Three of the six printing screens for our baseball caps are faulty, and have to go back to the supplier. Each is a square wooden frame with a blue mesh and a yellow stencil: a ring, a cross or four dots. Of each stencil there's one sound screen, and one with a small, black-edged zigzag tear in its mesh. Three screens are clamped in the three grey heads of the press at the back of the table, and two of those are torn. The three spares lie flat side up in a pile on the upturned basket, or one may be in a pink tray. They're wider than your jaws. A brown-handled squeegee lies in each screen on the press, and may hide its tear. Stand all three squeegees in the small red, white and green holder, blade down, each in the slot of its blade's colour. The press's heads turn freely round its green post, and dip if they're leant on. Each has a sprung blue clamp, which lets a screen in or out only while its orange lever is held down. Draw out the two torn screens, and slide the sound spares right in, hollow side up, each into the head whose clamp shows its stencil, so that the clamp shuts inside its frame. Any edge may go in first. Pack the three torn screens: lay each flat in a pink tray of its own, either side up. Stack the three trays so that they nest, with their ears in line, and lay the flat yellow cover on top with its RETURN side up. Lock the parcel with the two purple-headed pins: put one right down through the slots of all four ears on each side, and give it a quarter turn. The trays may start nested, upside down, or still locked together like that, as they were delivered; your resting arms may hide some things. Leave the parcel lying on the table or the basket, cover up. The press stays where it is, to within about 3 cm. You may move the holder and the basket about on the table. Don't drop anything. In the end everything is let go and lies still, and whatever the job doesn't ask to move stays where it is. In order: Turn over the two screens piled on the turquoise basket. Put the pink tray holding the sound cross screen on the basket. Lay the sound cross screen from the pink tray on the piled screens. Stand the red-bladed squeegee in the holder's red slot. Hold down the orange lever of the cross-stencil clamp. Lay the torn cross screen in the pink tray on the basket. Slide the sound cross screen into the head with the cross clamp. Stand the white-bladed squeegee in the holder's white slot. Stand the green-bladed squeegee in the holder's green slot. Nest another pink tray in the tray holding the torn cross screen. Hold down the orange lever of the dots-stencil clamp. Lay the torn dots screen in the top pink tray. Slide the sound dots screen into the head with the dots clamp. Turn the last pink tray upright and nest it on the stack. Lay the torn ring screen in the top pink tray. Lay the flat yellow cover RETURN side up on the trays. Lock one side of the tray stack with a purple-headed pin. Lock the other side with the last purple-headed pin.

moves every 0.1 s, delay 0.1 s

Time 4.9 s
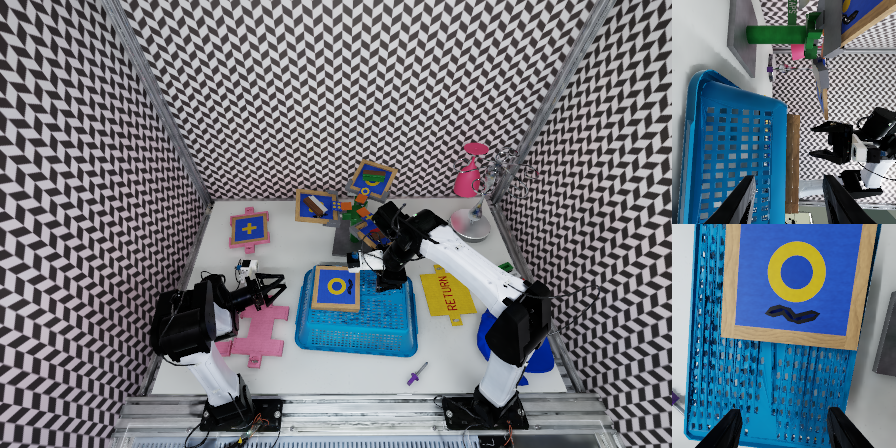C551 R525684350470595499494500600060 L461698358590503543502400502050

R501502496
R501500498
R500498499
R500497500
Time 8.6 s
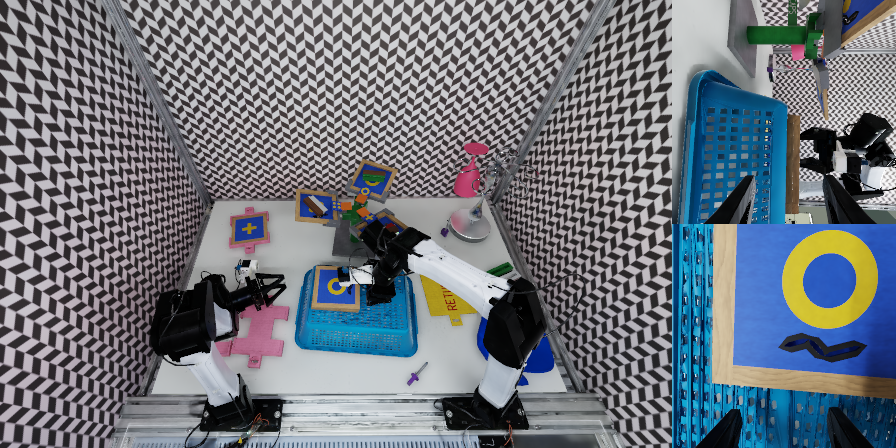C551 R520696346470595497497502600060 L461698358590503543503400503050

R502511501
R502512500
R502512500
R502511501
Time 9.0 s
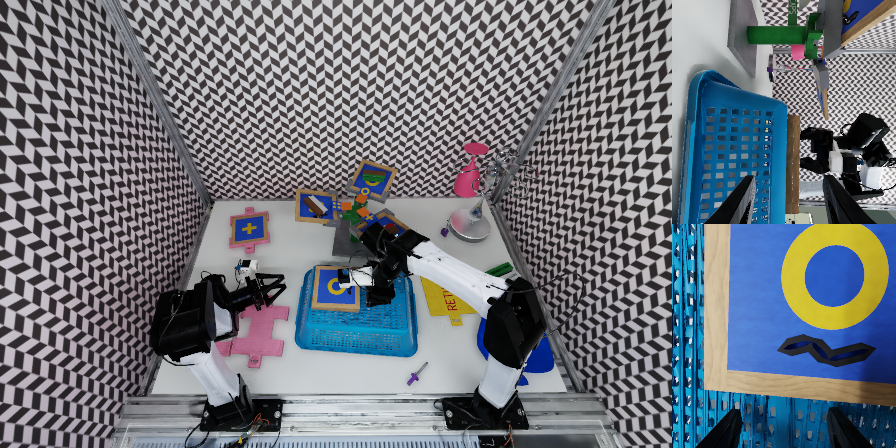C551 R520698346470595497497502600060 L461698358590503543503400503050

R502509501
R500500500500500500500
R500500500
hold
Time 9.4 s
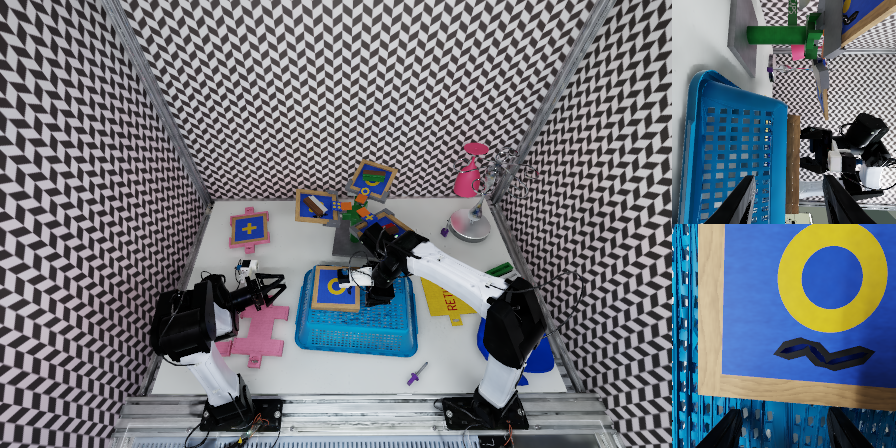C551 R519698347470595498497501600060 L461698358590503543503400503050

hold
R495501500500501499500
R490500499500502499500
R485501499
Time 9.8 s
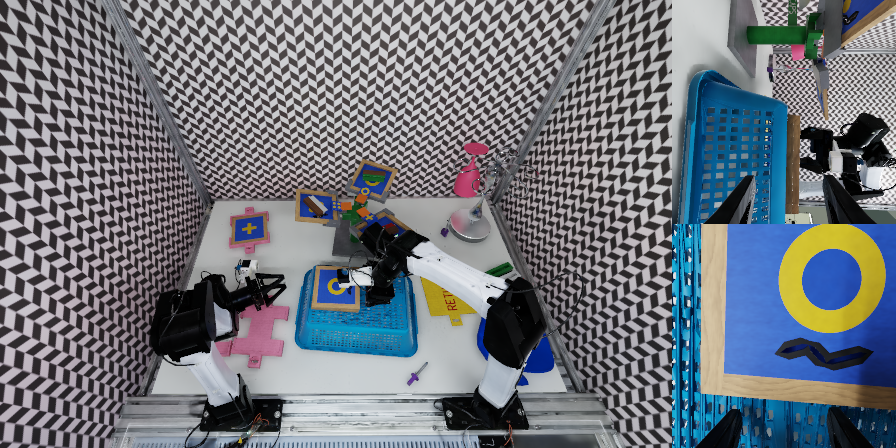C551 R518697346469595498496501600060 L461698358590503543503400503050

R483502500500503498500
R484503501500503498500
R483504501500503498500
R484506501
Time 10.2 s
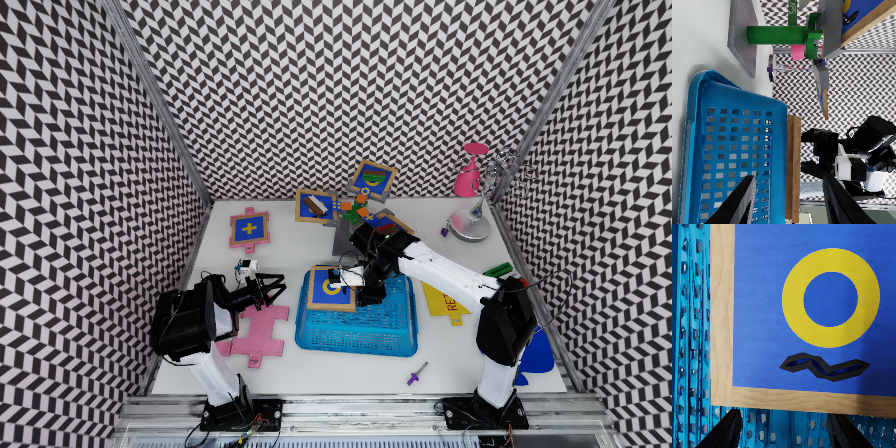C551 R512696346469595498496500600060 L461698358590503543503400503050

R483506501
R483507500
R483507500
R489508499
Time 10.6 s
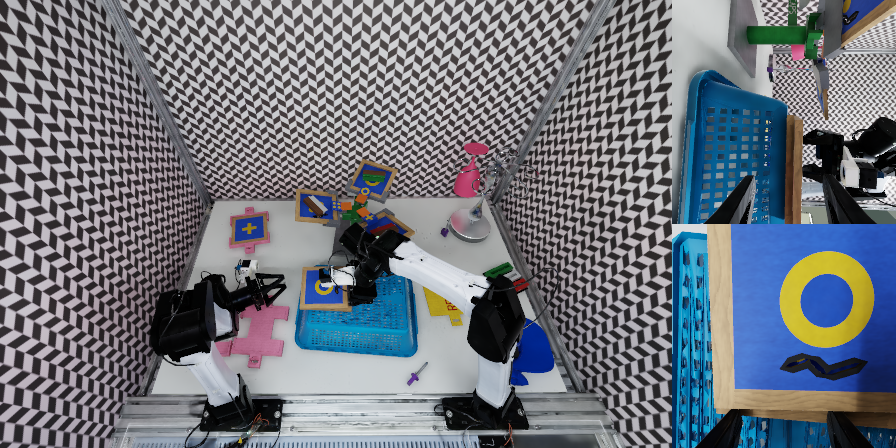C551 R506696346469595499497500600060 L461698358590503543503400503050

R495508500
R505504501499502498500
R511499503499502498500
R516488503499502498500
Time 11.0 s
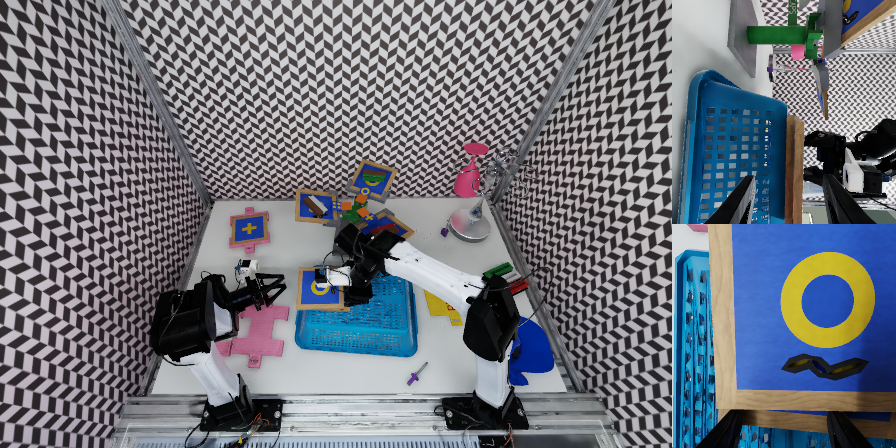C551 R505696346469595499497500600060 L461698358590503543503400503050

R518477502
R518470503
R516468502
R513476500
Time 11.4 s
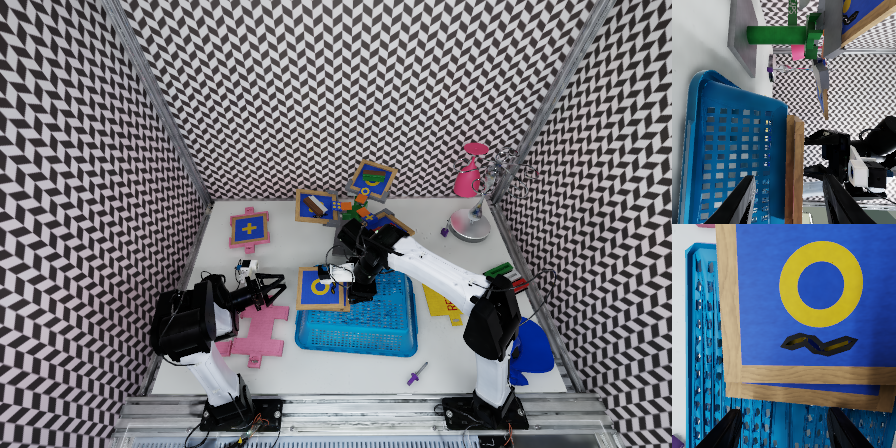C551 R509691347471596497498502600060 L461698358590503543503400503050

R511483498
R508488499
R506490501
R505489502502501502500
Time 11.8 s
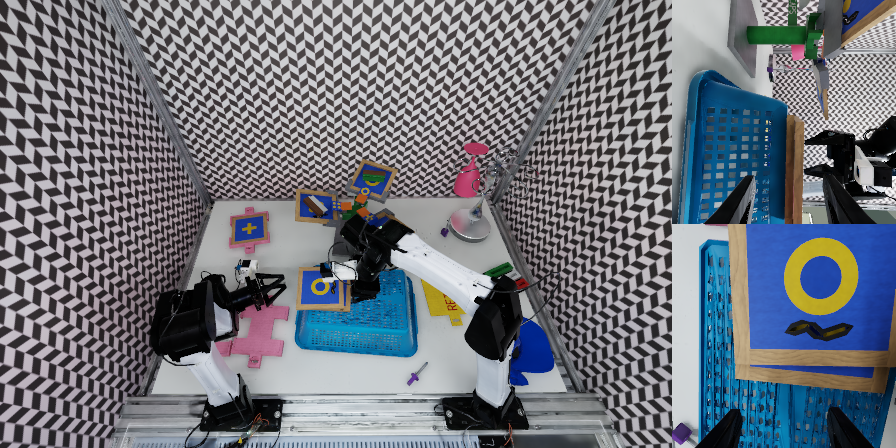C551 R510689346473596496498503600060 L461698358590503543503400503050

R505489502502501502500
R504490502502501502500
R502494501
hold
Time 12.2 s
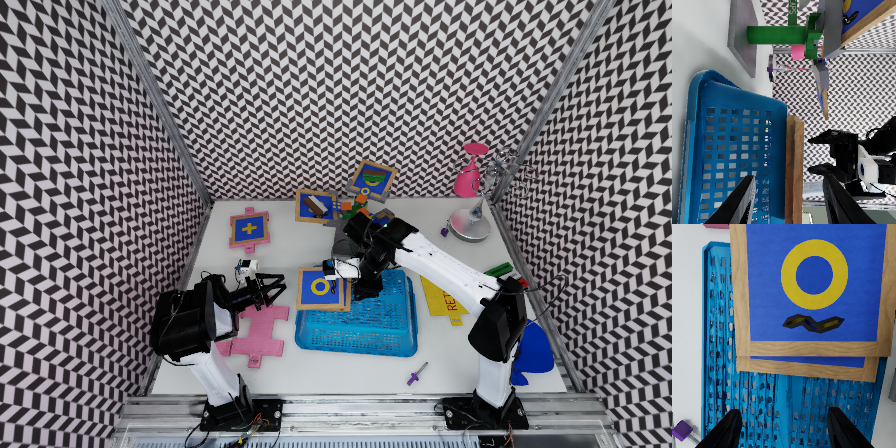C551 R511686346471596498499501600060 L461698358590503543503400503050

hold
R500502500
R500502500
R500502500
R500502500
R500502500
R500502500
R500502500
R500502500
R500502500
R500502500
R500502500
R500502500
R500502500
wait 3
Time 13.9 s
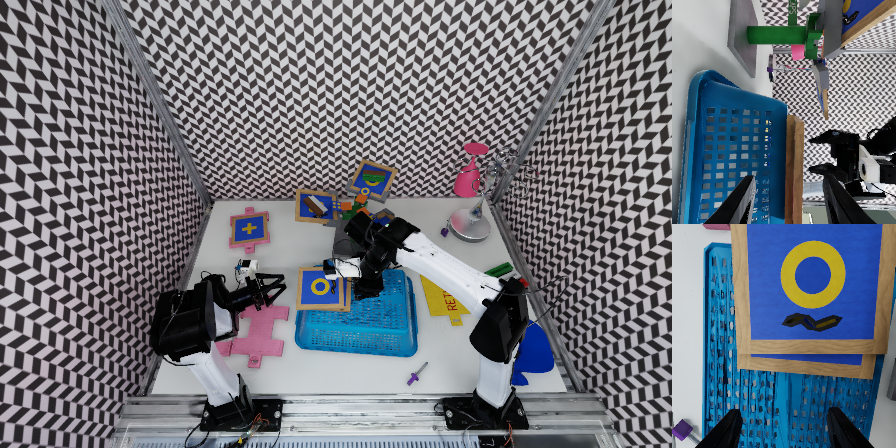C551 R511686346471596498499501600060 L461698358590503543503400503050

hold
R501509501 L504499497500503500460
R502516501 L507498494500506500460
R503521502500501500500 L513496490500510500469
R501517503 L515493488501513500489
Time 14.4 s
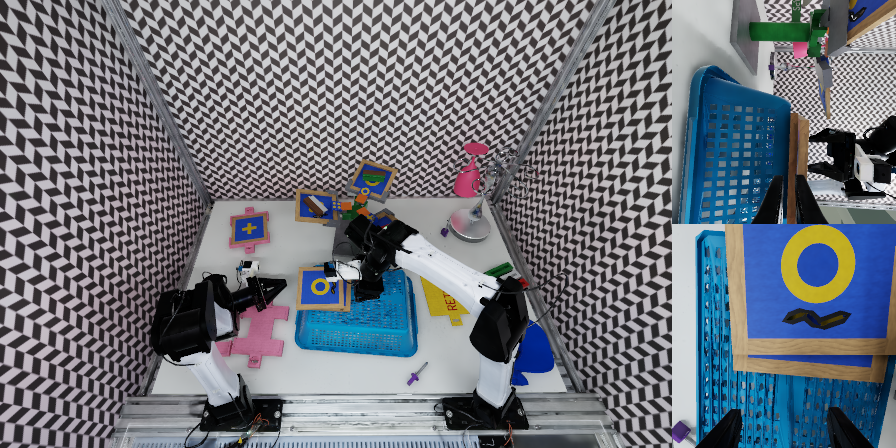C551 R513692346473596496499503600060 L463700357592504540502400506001

R498510505503501502500 L514490489503513500500
R497504505503501503500 L512491490503512500500
R497501505503501503500 L510493489501510499500
R498499503503501502500 L509494490501509499500
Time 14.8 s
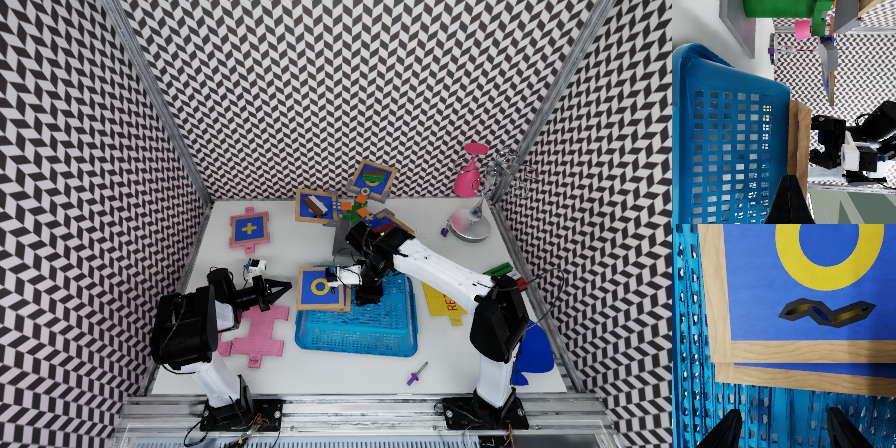C551 R513697346473596497499503600060 L467699355595505531504400504000

R497499501502501502500 L508493491502508499500
R496499500 L508492492502507499500
R496499499 L508490493502506498500
R496499499 L505489494503505498500
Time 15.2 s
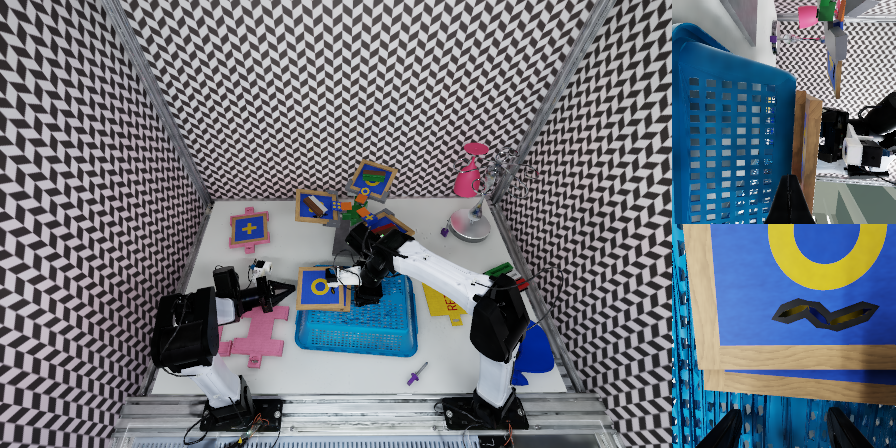C551 R512698347472596498499502600060 L469700353596506526505400505000

R496500499 L503489496503504498500
R497500498 L501488498504503498500
R498500498 L501487499504503498500
R499500498 L501486500504503498500
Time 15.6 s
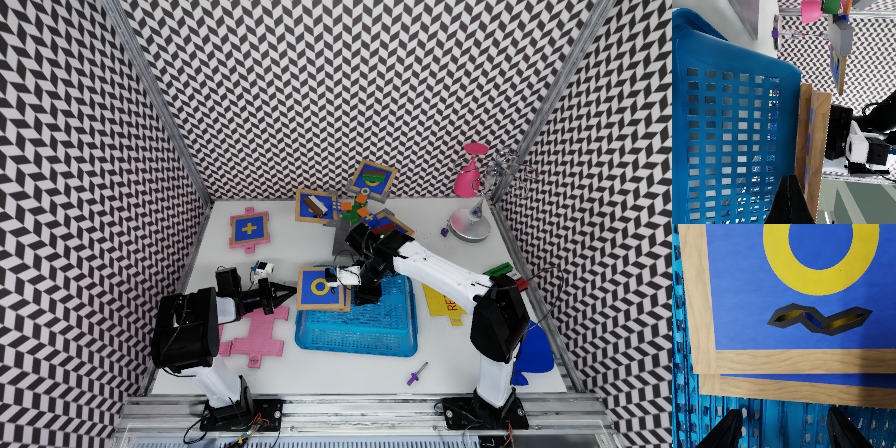C551 R512698348471596499499501600060 L470701352597506525505400506000

R499500498 L501486500504503498500
R499500497 L500488500504502498500
R499500497 L500493499502502498500
R500500498 L500497499
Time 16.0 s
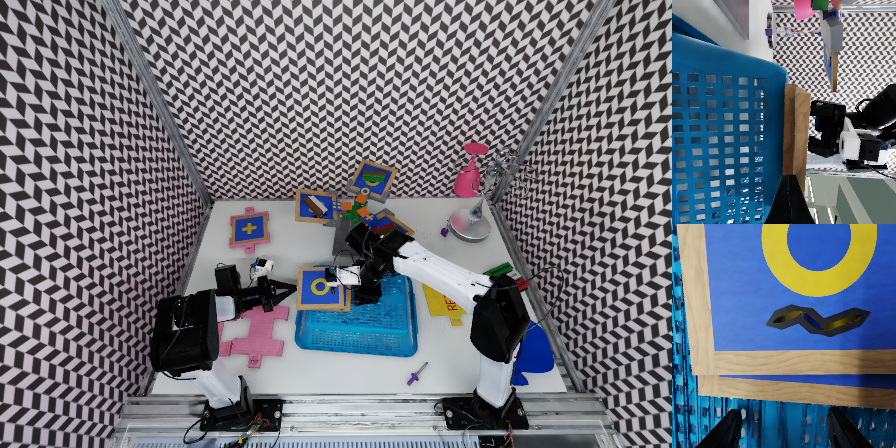C551 R512698348471596499500501600060 L470697352597504523504400502000

R500500498
R500500498
R501500498
R501500498
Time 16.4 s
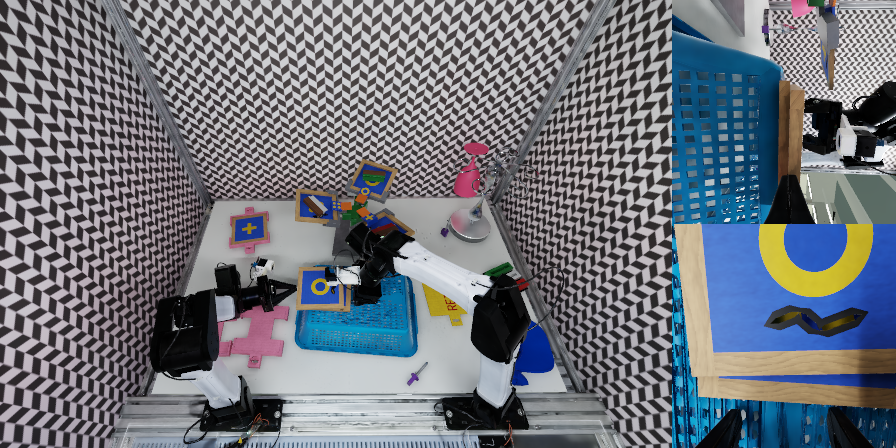C551 R512698348470595499501501600060 L470697352597503522503400502000

R501500498
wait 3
R498500499500499499500
R496499499
R494499499
R493499500
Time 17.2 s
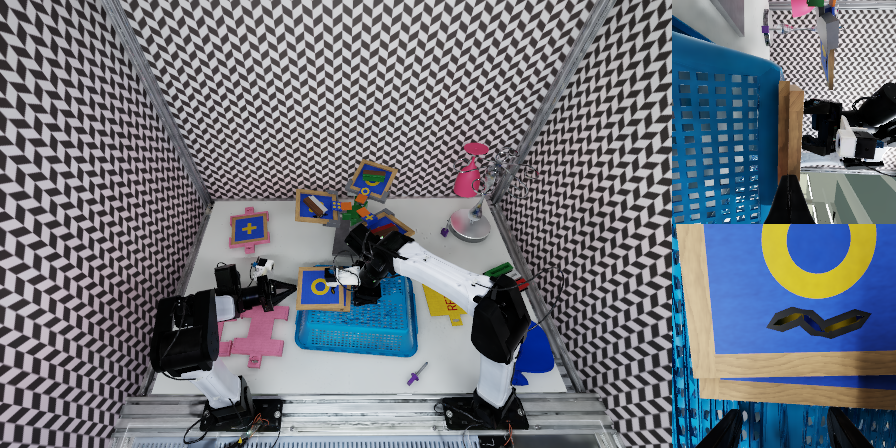C551 R511698347471596499500501600060 L470697352597503522503400502000

R492499502
R491499504
R489499506
R488500507
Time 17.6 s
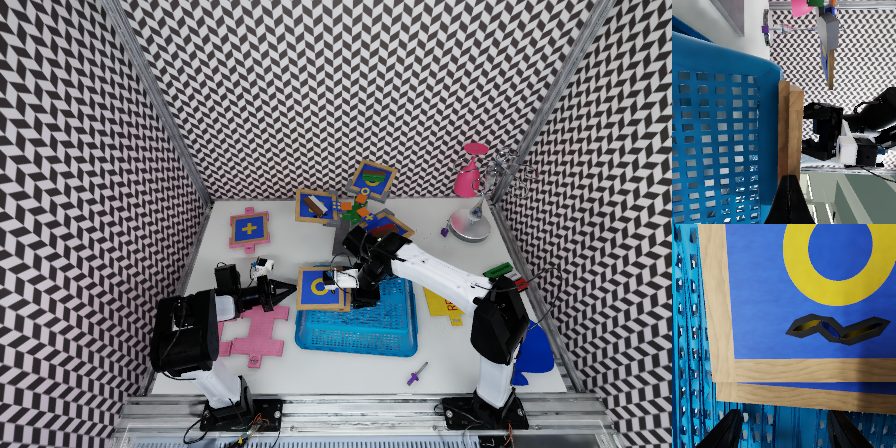C551 R510698345472596498500502600060 L470697352597503522503400502000

R487501508
R487501508
R486501508
R486501508
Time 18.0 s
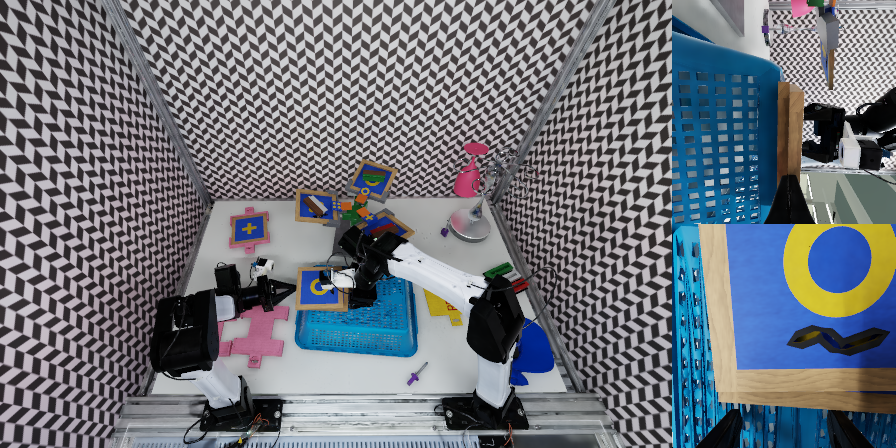C551 R508698345472596498500502600060 L470697352597503522503400502000

R486501508
R486501508
R488501508
R490501508
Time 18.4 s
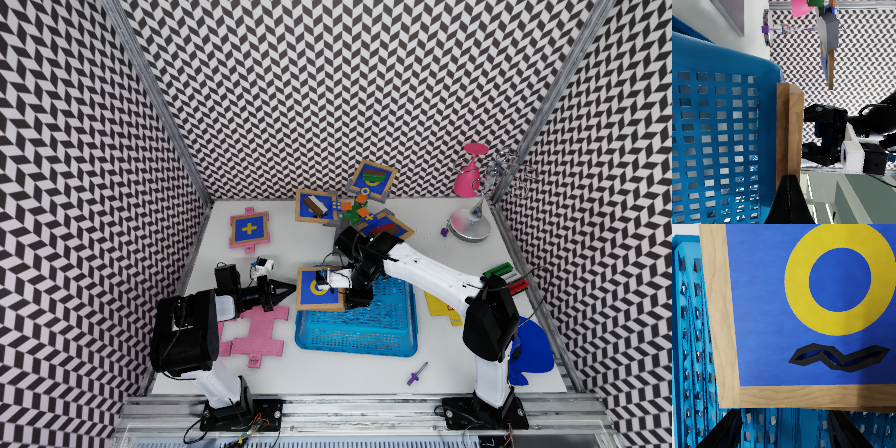C551 R506698345472596498500502600060 L470697352597503522503400502000

R492501508
R493502508
R494502507
R496501505
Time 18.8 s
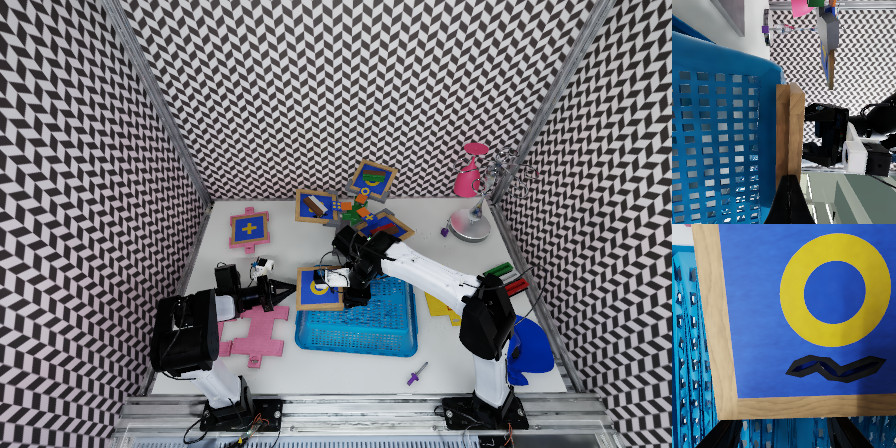C551 R505698346472596498500502600060 L470697352597503522503400502000

R496500504
R497500504
R497500504
R497500504
R497500504
R497500503
R497500503
R497500503
R497500503
R503495504 L496501501500498500500
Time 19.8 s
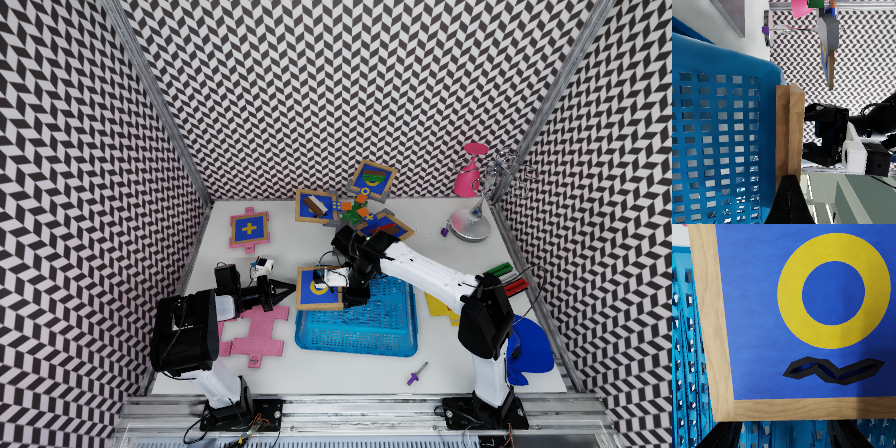C551 R505698346472596498500502600060 L470697352597503523503400502000

R510490504 L492501502500497500500
R514478503 L493500502
R519465499 L495500501
R522457493495504503500 L497500500500499500540
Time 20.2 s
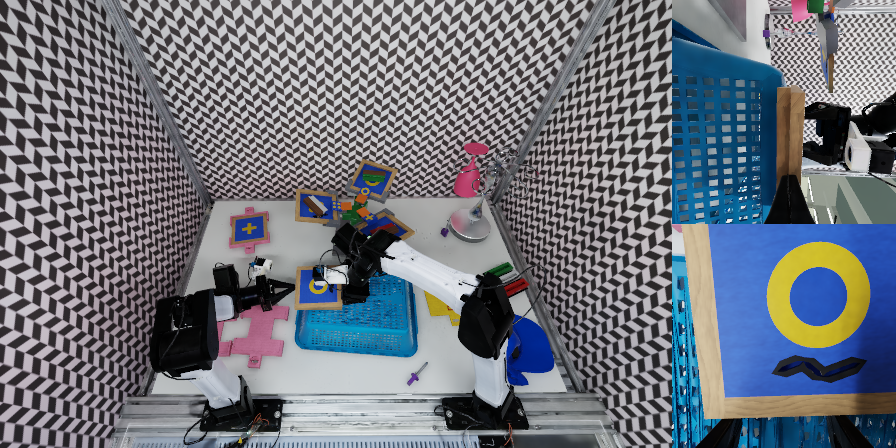C551 R504695350469595502500498600060 L469697353597504524503400502000

R526455485490507505500 L498500500500499500540
R526461478485511509500 L498500500500499500535
R523463475483514512500 L498500501500499500511
R519467473481515514500 L498500500500499500506
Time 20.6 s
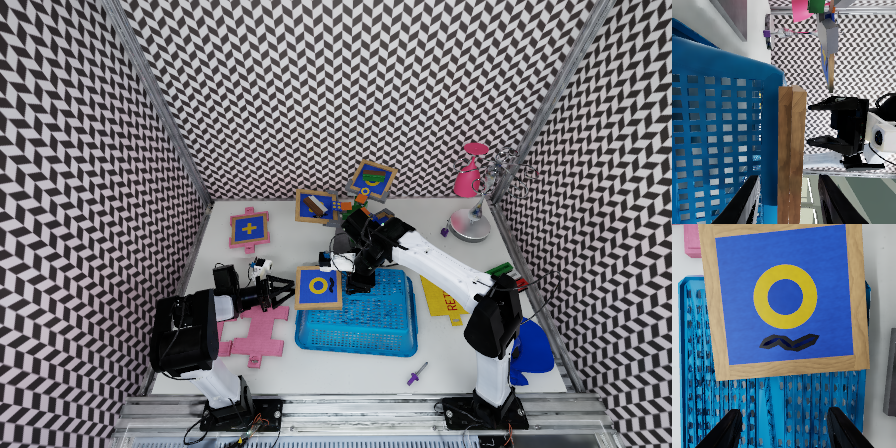C551 R507685351460592500508503600060 L468697353597504524503400502049

R517473472480516514500
R515477474480516515475 L505500499500501500500
R513477476480517516475 L511500497
R512476477480517517487 L515501497500503500500
